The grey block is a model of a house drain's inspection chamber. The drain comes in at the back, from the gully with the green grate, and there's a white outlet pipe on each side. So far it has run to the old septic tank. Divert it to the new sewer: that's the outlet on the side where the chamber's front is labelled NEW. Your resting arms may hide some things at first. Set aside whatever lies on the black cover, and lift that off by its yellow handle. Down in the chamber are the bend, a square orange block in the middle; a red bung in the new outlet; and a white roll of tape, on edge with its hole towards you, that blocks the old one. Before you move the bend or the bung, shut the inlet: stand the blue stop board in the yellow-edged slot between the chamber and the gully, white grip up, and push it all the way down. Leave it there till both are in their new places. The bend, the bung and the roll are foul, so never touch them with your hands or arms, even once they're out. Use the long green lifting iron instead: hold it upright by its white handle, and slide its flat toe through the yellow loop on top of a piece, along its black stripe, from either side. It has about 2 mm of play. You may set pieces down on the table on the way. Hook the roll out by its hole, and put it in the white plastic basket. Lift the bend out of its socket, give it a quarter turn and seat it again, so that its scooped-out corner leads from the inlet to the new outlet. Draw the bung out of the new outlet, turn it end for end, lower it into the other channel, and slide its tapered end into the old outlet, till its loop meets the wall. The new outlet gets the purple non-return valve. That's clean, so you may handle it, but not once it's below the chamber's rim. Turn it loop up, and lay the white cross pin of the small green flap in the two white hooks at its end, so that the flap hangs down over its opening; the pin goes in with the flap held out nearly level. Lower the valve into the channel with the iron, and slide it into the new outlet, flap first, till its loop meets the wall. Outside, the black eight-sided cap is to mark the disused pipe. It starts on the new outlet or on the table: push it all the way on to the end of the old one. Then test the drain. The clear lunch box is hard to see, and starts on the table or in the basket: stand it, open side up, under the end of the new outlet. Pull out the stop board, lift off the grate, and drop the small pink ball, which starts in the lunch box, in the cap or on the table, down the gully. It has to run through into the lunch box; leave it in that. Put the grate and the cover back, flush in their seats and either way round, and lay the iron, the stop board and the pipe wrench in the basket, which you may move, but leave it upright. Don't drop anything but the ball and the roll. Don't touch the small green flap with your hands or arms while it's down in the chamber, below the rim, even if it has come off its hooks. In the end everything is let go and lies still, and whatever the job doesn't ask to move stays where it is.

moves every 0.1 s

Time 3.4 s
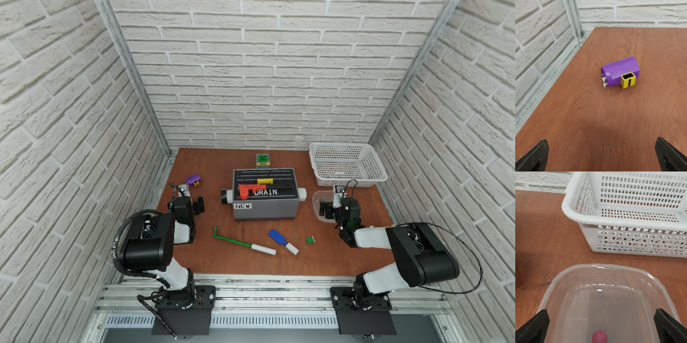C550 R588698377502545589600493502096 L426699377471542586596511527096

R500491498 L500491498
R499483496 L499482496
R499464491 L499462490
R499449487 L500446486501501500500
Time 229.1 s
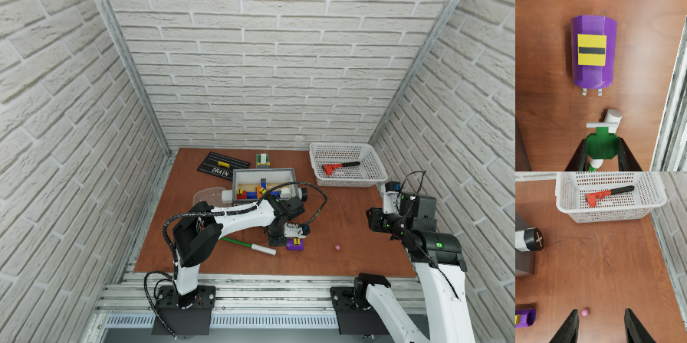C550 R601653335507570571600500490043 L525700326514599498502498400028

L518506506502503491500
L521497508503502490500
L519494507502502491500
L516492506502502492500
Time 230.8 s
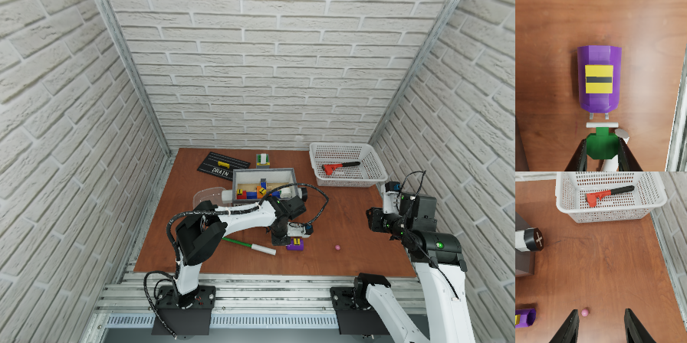C550 R601653335507570571600500490043 L531702329521598498499499400028

L497516503498498505500
L495509501499499503500
L495504500
L496503500
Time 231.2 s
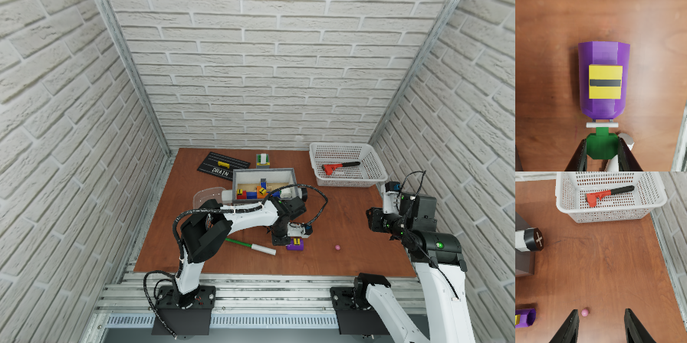C550 R601653335507570571600500490043 L530704330519598497500497400028

L496503500
L496502499
L497503499
L497502499
L497503499
L497502499
L497503499
L497502499
L497502499
L498501500
L498501500
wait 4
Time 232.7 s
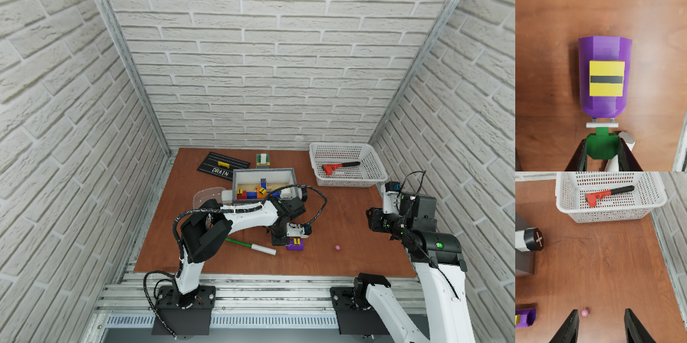C550 R601653335507570571600500490043 L530705330518598498500498400028

L499502499499500501500
L499504498
L499506498
L500508498499500502500
L501509499
L502508500499500502500
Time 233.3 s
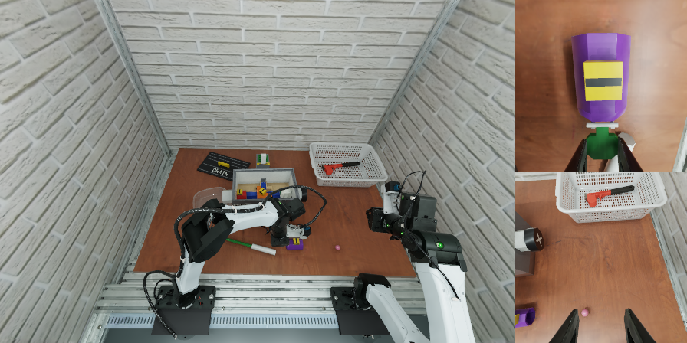C550 R601653335507570571600500490043 L529707329517599497500497400028

L502505501
L502503500
L502502500
L502502500
L502502501
L502502501
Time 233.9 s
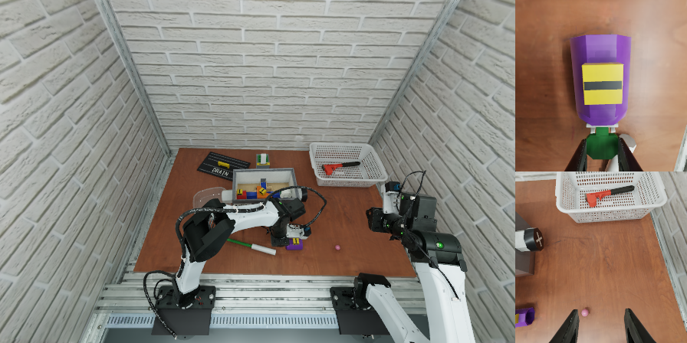C550 R601653335507570571600500490043 L529707329516599496500496400028

L502502501
L501502500
L501502500
L501502500
L501502500
L500502500
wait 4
